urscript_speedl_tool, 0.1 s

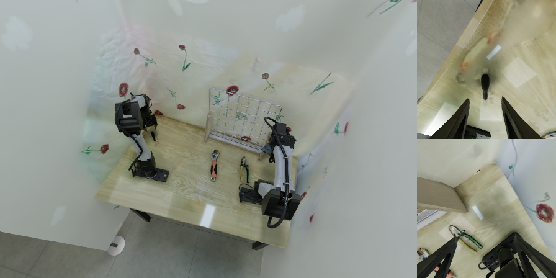R 345 817 465, 29 94 20, 59 0 -81, 91. L -374 927 744, 1 100 -2, 92 0 40, 50. Camera 989, 0 81 58, 100 0 0

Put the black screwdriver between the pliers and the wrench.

speedl(in_tool([-0.003, -0.002, 0.004, -0.01, -0.02, 0.01]), a=5) # right
rq_move(0) # right
speedl(in_tool([0.000, 0.000, 0.000, 0.00, 0.00, 0.00]), a=5) # left
rq_move(116) # left
